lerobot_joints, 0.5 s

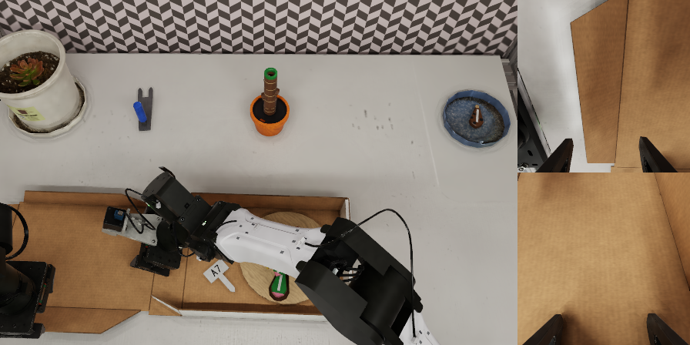R joints 56 135 96 -9 -20 -22, 281 215 16, 5 71 -71, 100 -8 0, 71. L joints 15 66 43 -68 0 -74, 152 345 74, -2 -1 -100, 100 -3 -2, 58. Camera -1 -5 851, 46 1 -89, 1 -100 0
{"right_j1.pos": 55.9, "right_j2.pos": 135.3, "right_j3.pos": 96.0, "right_j4.pos": -9.2, "right_j5.pos": -20.0, "right_j6.pos": -22.1, "right_grip.pos": 76, "left_j1.pos": 15.2, "left_j2.pos": 65.6, "left_j3.pos": 43.1, "left_j4.pos": -68.2, "left_j5.pos": 0.2, "left_j6.pos": -73.7, "left_grip.pos": 63}

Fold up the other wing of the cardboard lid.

{"right_j1.pos": 55.9, "right_j2.pos": 135.6, "right_j3.pos": 96.4, "right_j4.pos": -10.7, "right_j5.pos": -19.7, "right_j6.pos": -22.4, "right_grip.pos": 75, "left_j1.pos": 12.9, "left_j2.pos": 73.4, "left_j3.pos": 37.0, "left_j4.pos": -52.9, "left_j5.pos": 0.1, "left_j6.pos": -74.2, "left_grip.pos": 63}
